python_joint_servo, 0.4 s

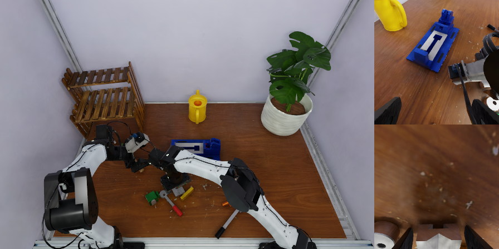R joints 58 141 121 -70 0 28, 245 100 13, -2 -1 -100, 51 -86 0, 63. L joints 10 92 57 -35 54 65, 342 224 127, 32 -76 -57, -92 -40 2, 91. Camera -108 43 882, 63 1 -78, 0 -100 -1
right.servo_j([1.010, 2.464, 2.107, -1.217, -0.002, 0.492])
right.gripper.move(0.063)
left.servo_j([0.167, 1.605, 0.997, -0.614, 0.937, 1.139])
left.gripper.move(0.091)

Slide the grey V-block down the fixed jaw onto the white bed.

right.servo_j([1.012, 2.470, 2.114, -1.222, 0.003, 0.501])
right.gripper.move(0.023)
